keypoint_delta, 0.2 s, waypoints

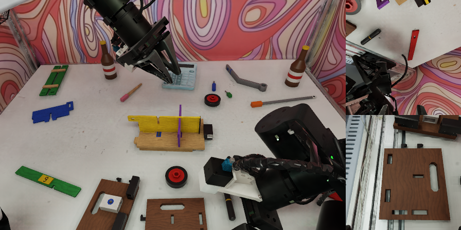R 71 401 180, -72 69 -1, -1 1 100, 91. L -11 243 386, 60 79 -15, 54 -25 80, 26. Camera 495, -2 68 74, 100 3 0

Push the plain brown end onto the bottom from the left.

R498503500500500497499497506 L502506505496502489501497496
